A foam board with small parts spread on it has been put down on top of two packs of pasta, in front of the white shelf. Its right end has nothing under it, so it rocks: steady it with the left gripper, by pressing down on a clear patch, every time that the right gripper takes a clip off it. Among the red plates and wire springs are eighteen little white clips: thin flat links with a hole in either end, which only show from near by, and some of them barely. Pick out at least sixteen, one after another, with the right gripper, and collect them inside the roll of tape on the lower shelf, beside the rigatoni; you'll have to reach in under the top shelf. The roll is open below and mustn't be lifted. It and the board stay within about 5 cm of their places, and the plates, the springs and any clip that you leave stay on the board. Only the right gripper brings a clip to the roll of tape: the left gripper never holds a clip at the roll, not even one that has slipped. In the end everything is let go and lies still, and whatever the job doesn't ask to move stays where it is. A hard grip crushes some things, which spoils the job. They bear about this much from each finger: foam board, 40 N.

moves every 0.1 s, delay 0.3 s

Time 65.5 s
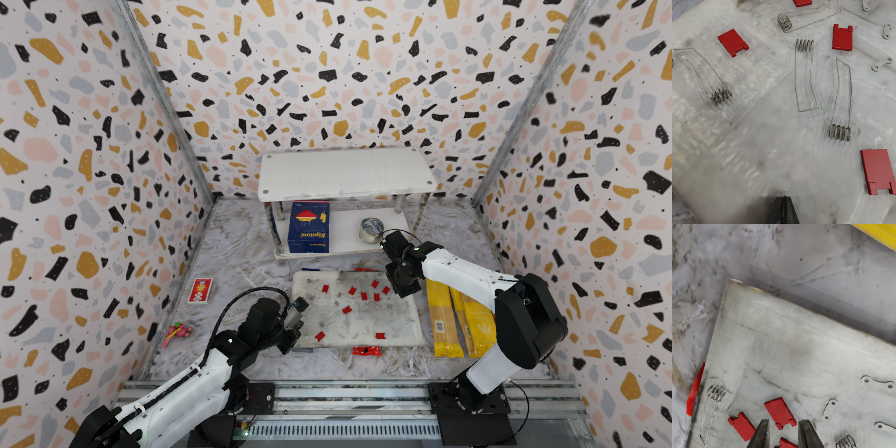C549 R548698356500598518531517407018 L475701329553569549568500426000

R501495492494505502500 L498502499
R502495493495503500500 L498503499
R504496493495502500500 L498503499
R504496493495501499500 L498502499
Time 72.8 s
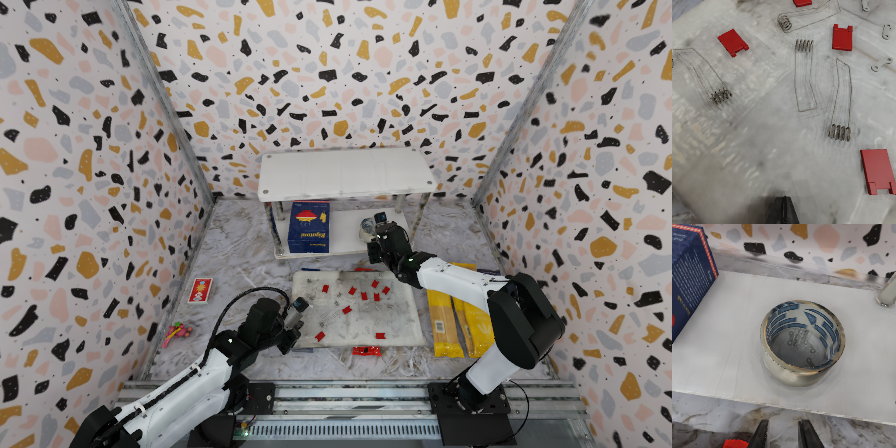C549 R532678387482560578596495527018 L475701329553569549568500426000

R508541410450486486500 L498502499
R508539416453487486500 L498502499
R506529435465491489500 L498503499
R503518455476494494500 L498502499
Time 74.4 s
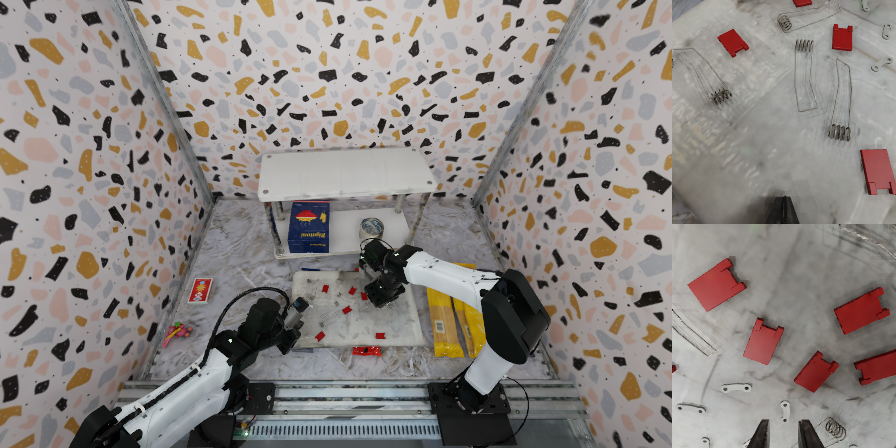C549 R532698346489599505585506552018 L475701329553569549568500426000

L498502499
L498502499
L498503499
L498503499
L498502499
L498502499
L498502499
R502509498498500498500 L498503499
R504519495495500496500 L498503499
R505527493492500494500 L498502499
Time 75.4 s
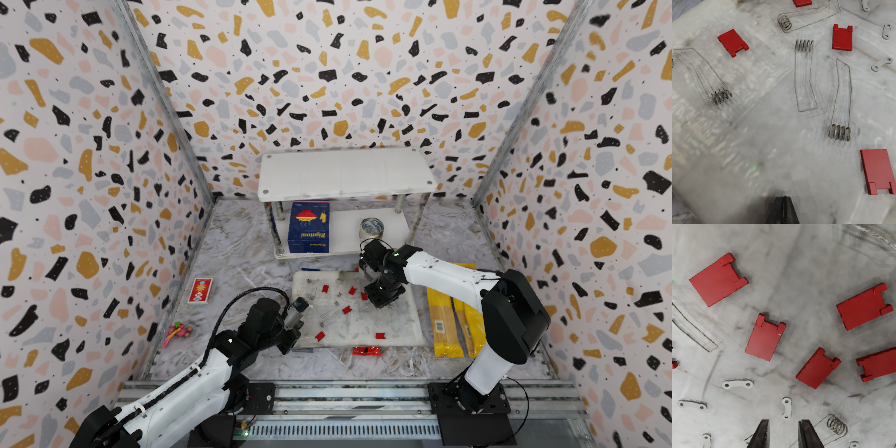C549 R532697346489599505585506552018 L475701329553569549568500426000

R507535491490500492500 L498502499
R508535491490500492500 L498503499
R507530491491500493500 L498502499
R505521493494500495487 L498502499
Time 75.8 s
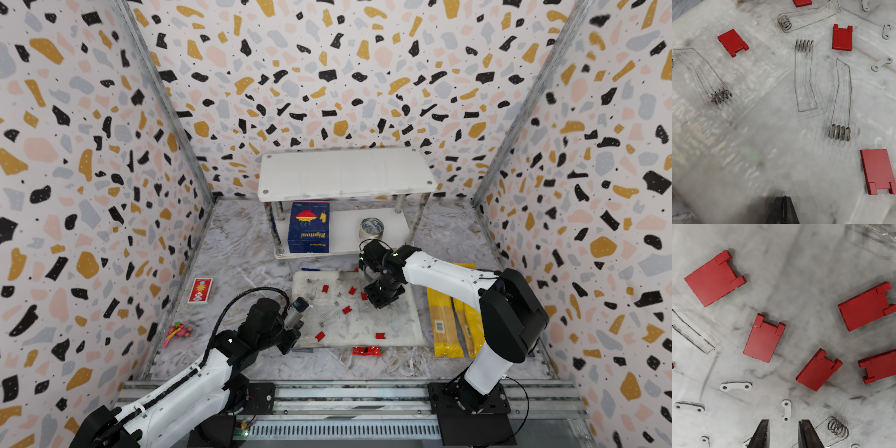C549 R532699345491600503585506552018 L475701329553569549568500426000

R505517494495500496487 L498502499
R505512495497500497495 L498503499
R506509497498500497500 L498503499
R500483508508501504500 L498503499
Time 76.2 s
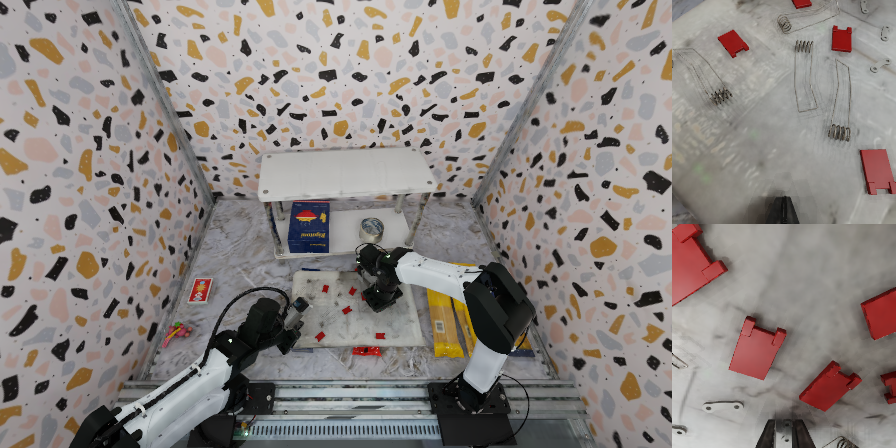C549 R532704344494600498585506552008 L475701329554569549568500426000

R495458520518502510500 L498503499
R495448542531507513505 L498502499
R497450561540512513500 L498502499
R500456578546516513500 L498502499
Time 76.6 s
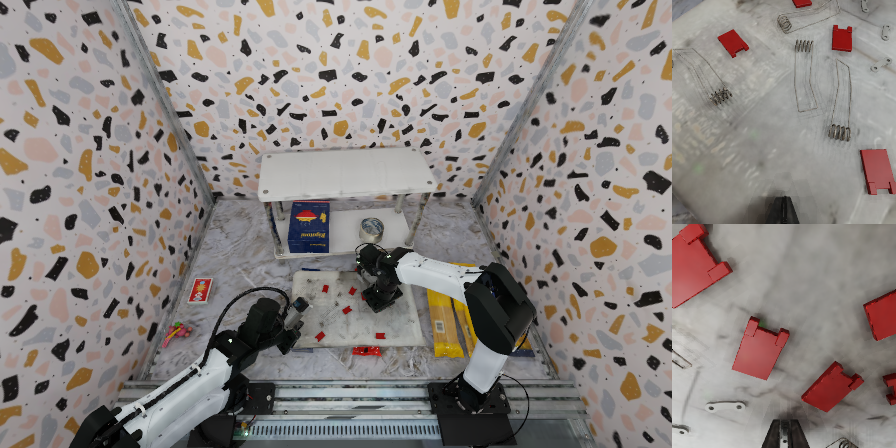C549 R532702345492600501585506552006 L475701329553569549568500426000

R502456590549519514500 L498502499
R502453597551521516500 L498502499
R500448599553521518500 L498502499
R503443593554522519500 L498502499
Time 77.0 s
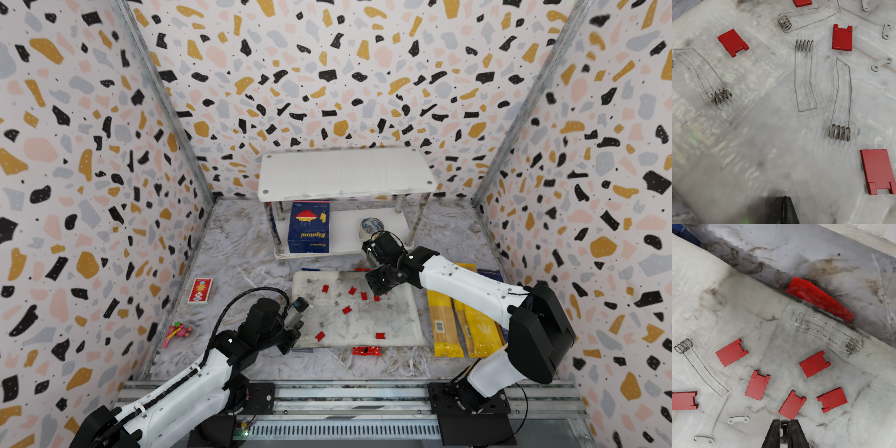C549 R529686360478590539588500548006 L475701329553569549568500426000

R507441587553523520500 L498502499
R508455579545522518500 L498502499
R509466571538522516500 L498503499
R506507558512515508500 L498502499
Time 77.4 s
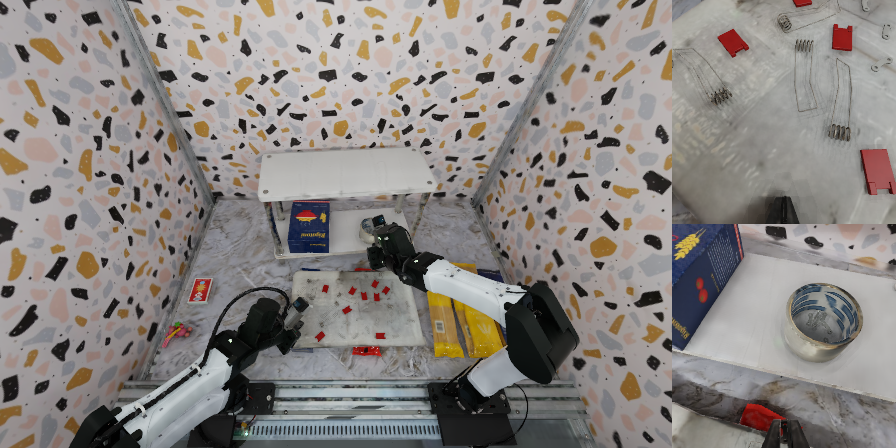C549 R530673385477557579595497530006 L475701329553569549568500426000

R502539549489509502500 L498502499
R501540542477504501500 L498502499
R502540534471501499500 L498502499
R503537519474500497500 L498502499
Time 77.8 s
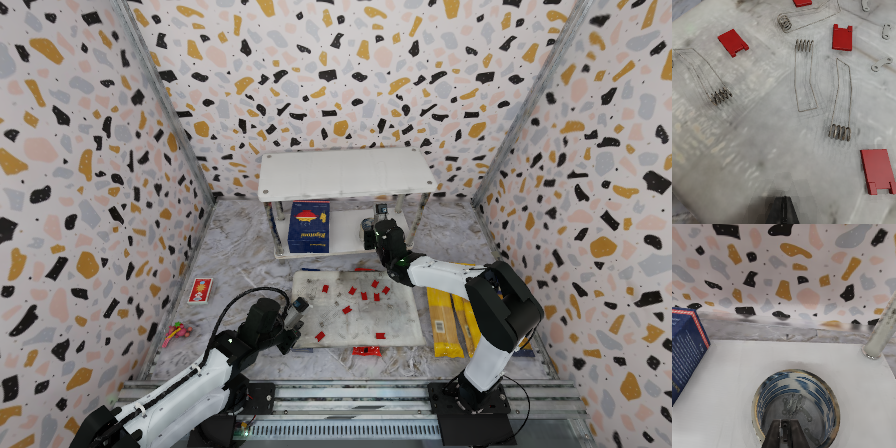C549 R530671405487535593599500514006 L475701329553569549568500426000

R503537509478500494500 L498502499
R504537499484500495500 L498502499
R504533498488500496500 L498502499
R503523500493501499500 L498502499
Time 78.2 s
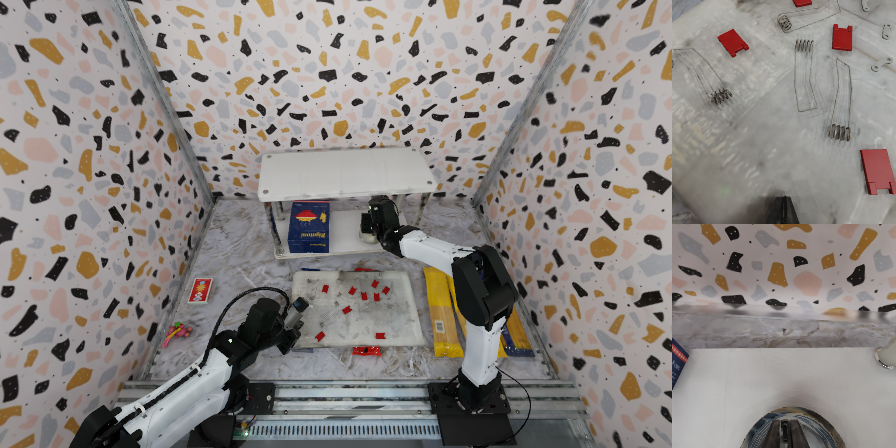C549 R530675417490553584599501512006 L475701329553569549568500426000

R502516503496501500500 L498502499
R502513505 L498502499
R501513506 L498502499
R502511506 L498502499
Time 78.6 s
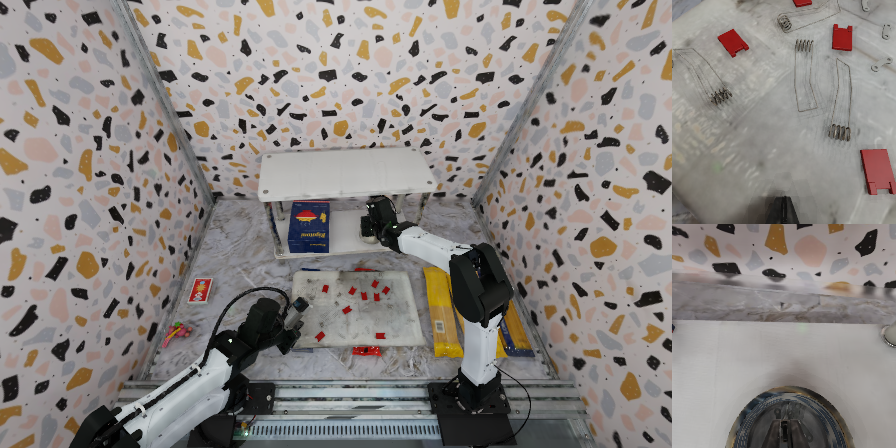C549 R530680415491560579599498513006 L475701329553569549568500426000

R502506505 L498502499
R501500503 L498502499
R500496502 L498503499
R499496502 L498502499
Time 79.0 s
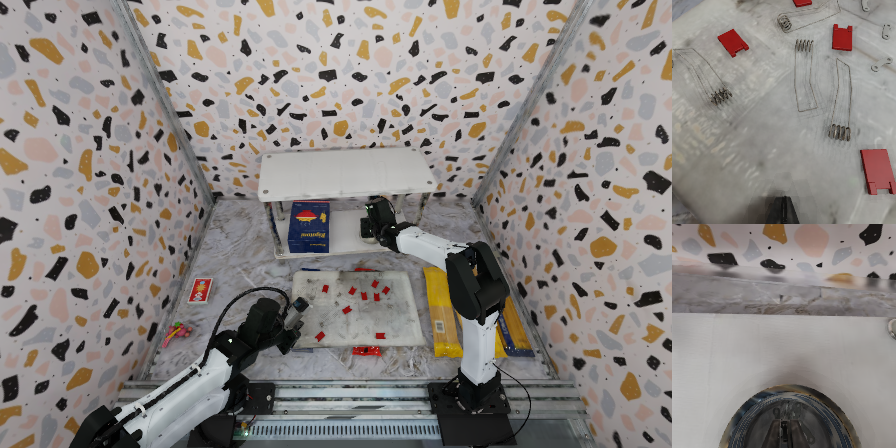C549 R530684416491563577599498512006 L475701329553569549568500426000

R499496501 L498502499
R499496501 L498502499
R499497501 L498502499
R499497501 L498502499
R499498500 L498502499
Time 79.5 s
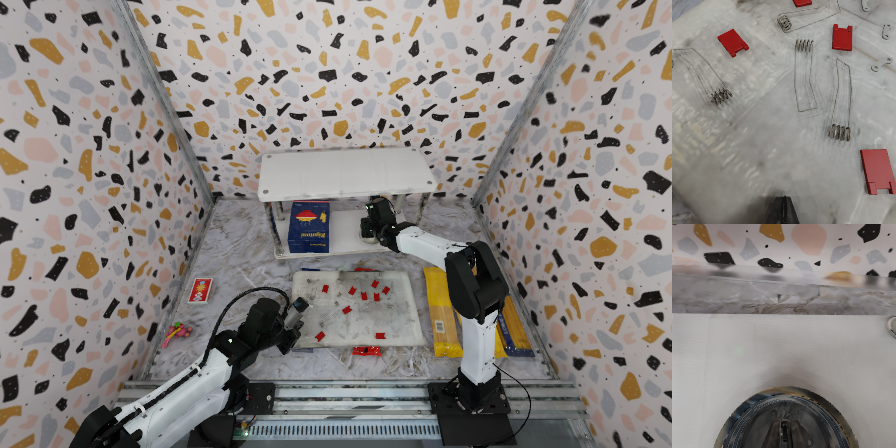C549 R531684416492563578599499512006 L475701329553569549568500426000

L498502499
L498502499
L498502499
R504509491495500497500 L498502499
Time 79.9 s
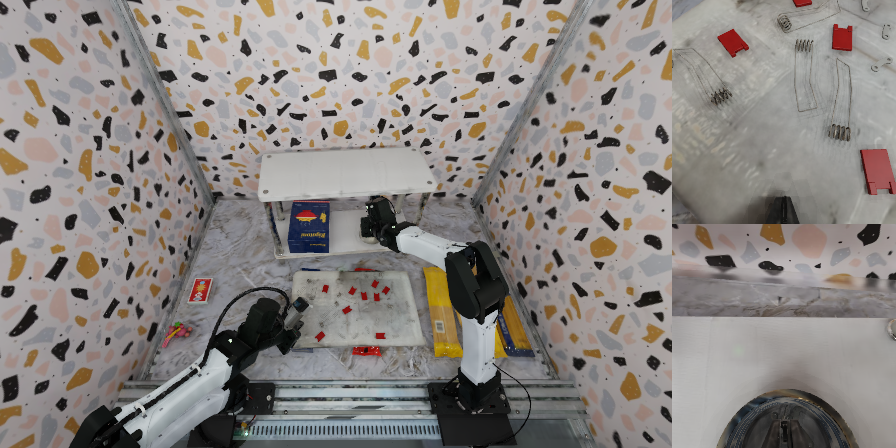C549 R531684417491562578599499511006 L475701329553569549568500426000

R509520483489500494500 L498502499
R504509492495500497514 L498502499
R498496502502500501506 L498503499
R494464508518500504500 L498502499
R492437511531499506500 L498502499
R502449489527498503500 L498502499
R510463469519497499500 L498502499
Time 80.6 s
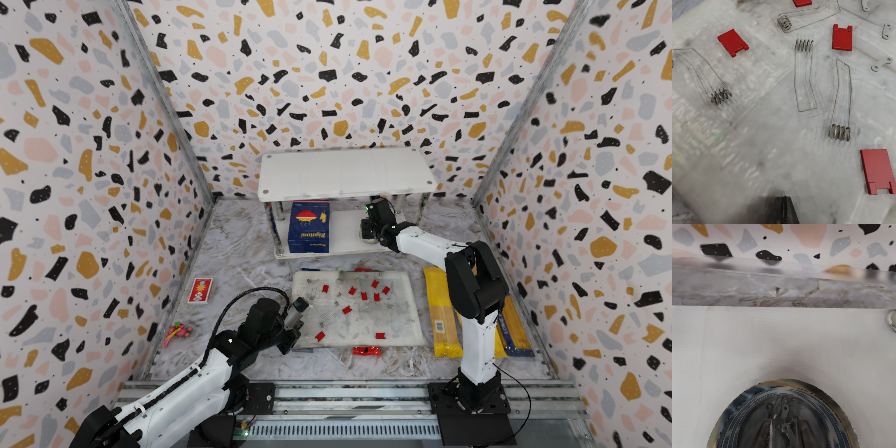C549 R531684416492563577599499511014 L475701329553569549568500426000

R517485445505495496507 L498502499
R520503432494494494507 L498502499
R528518421480495493500 L498502499
R533530414469495492500 L498502499
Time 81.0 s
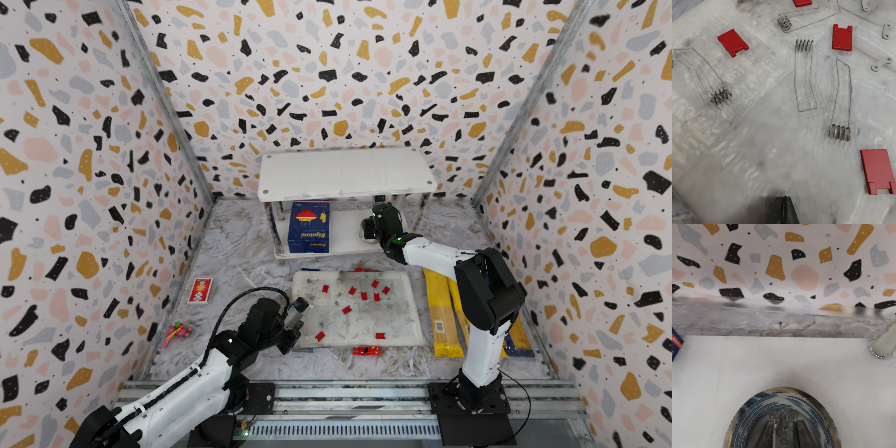C549 R532676411488548587599499514013 L475701329553569549568500426000

R533534412460495492500 L498502499
R533538410454495492500 L498502499
R532544409450494491500 L498502499
R534545410449494490500 L498502499
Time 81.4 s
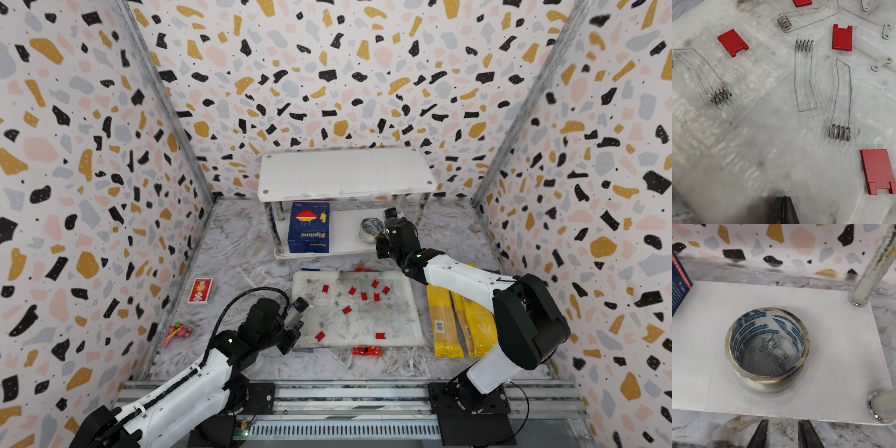C549 R541676388486562577598498520018 L475701329553569549568500426000

R532547416449495490500 L498502499
R530547420449496490500 L498502499
R524539440460497492500 L498502499
R519531456471498493500 L498502499
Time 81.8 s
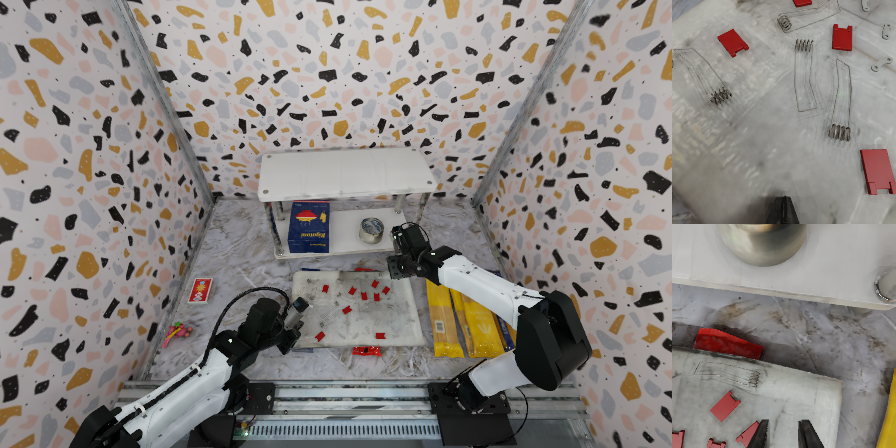C549 R549687366489590543597500525018 L475701329553569549568500426000

R513516469482498496500 L498503499
R508507478489498497500 L498502499
R507505482492498498500 L498502499
R506505485493498498500 L498502499
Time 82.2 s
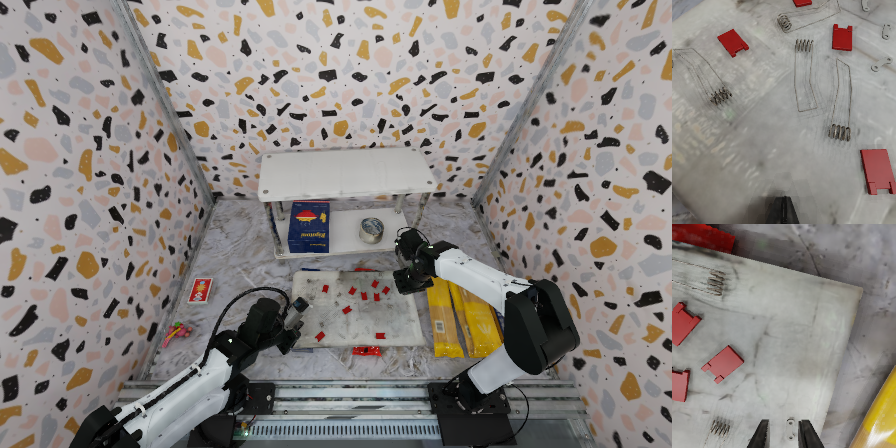C549 R554696356494599516597502524018 L475701329553569549568500426000

R506505485493498498500 L498502499
R507505485493498497500 L498502499
R506505487494498498500 L498502499
R505504490495499498500 L498502499
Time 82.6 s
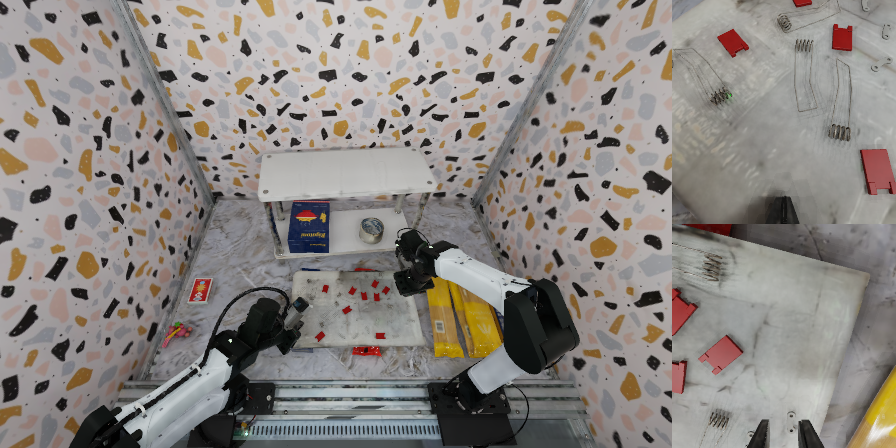C549 R554696354494599514597502525018 L475701329553569549568500426000

R503504493497499499500 L498502499
R502503496 L498502499
R501503497 L498503499
R501502499 L498502499
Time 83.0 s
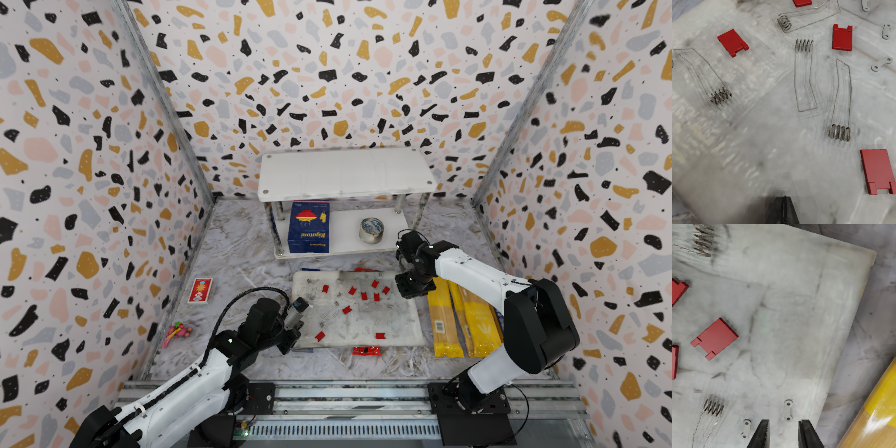C549 R555697352495599510597502526018 L475701329553569549568500426000

L498502499
L498502499
L498502499
L498502499
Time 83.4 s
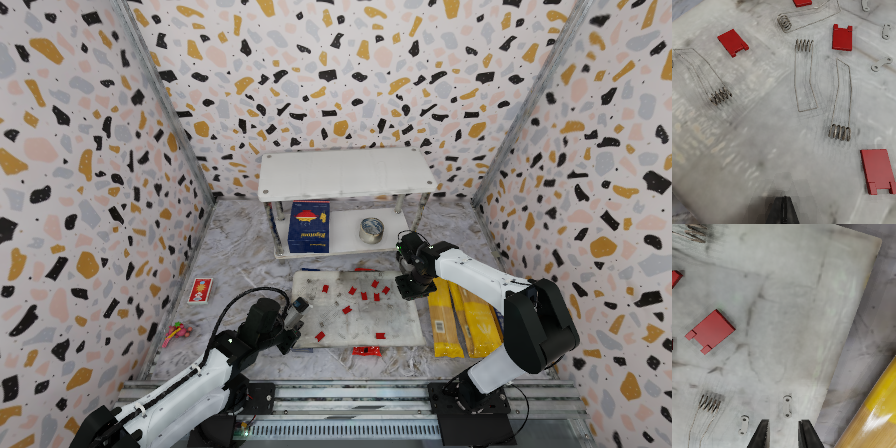C549 R556697351496600508596502526018 L475701329553569549568500426000

R500511497497500498500 L498502499
R501521494493499496500 L498502499
R502527492491499495500 L498502499
R502526493491499495500 L498502499
R501518495494499497500 L498502499
R501513497496499497500 L498503499
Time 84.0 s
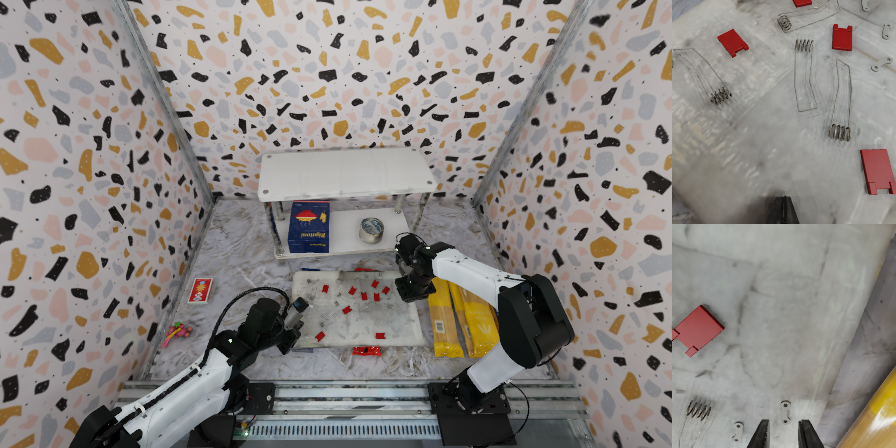C549 R557701350498600503596501526018 L475701329553569549568500426000

R500510498497500498487 L498503499
R500509498497500498487 L498503499
R502505500499500498494 L498503499
R502502501501500498500 L498503499
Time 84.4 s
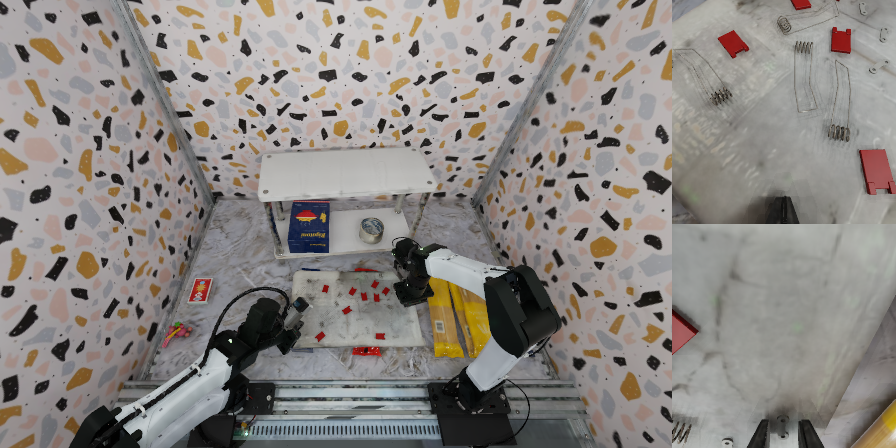C549 R557706348501600497596500526015 L475701329554569549568500426000

R499477513513500502500 L498503499
R495453526524501506500 L498503499
R488443545537502508505 L498503499
R480441562546503508500 L498503499
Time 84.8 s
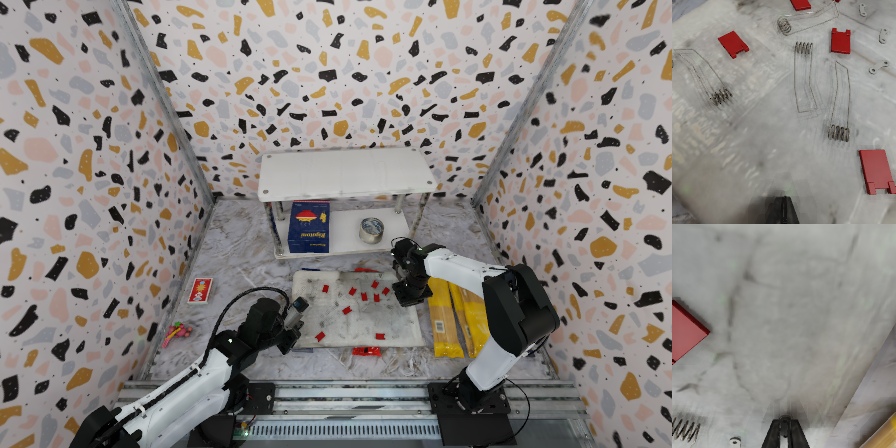C549 R556706348500600496596501527006 L475701329554569549568500426000

R472440578553506509500 L498502499
R466436587557508510500 L499502499
R465431592560510512500 L499502499
R466426594563511514500 L499502499
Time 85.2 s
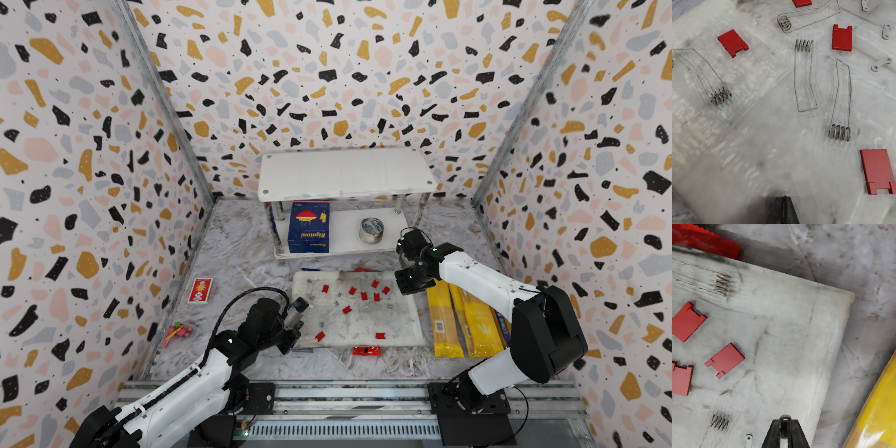C549 R553693359492596527596500526006 L475701329554569549568500426000

R470424587562513516500 L499502499
R473424580561514517500 L499502499
R476435572552514516500 L499502499
R479442567545513515500 L499502499
